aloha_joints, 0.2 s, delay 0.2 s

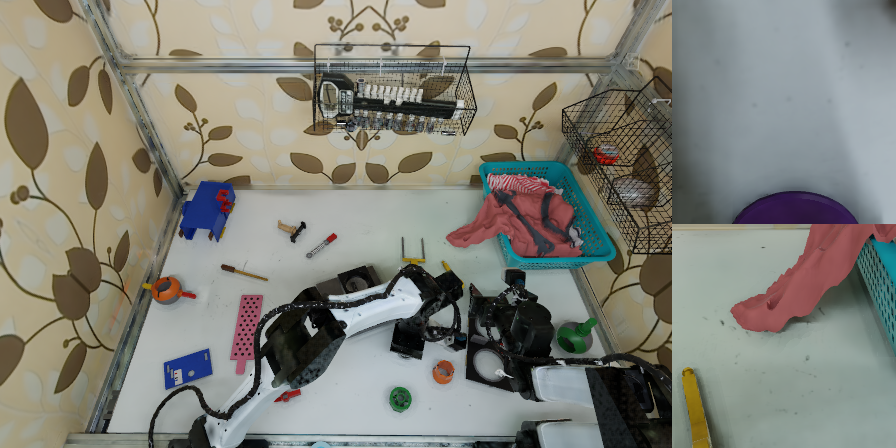R joints 4 77 8 52 4 1, 337 -296 92, 95 0 -30, -1 -100 -1, 94. L joints -59 135 112 -67 1 47, 237 -95 24, 1 -3 -100, -96 29 -2, 69. Camera -120 54 893, 63 2 -78, 1 -100 -2
[-1.031, 2.350, 1.954, -1.161, 0.016, 0.822, 0.73, 0.063, 1.348, 0.138, 0.913, 0.066, 0.013, 1.00]

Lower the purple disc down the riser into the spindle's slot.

[-1.032, 2.367, 1.938, -1.155, 0.011, 0.821, 0.74, 0.063, 1.349, 0.138, 0.913, 0.066, 0.013, 1.00]
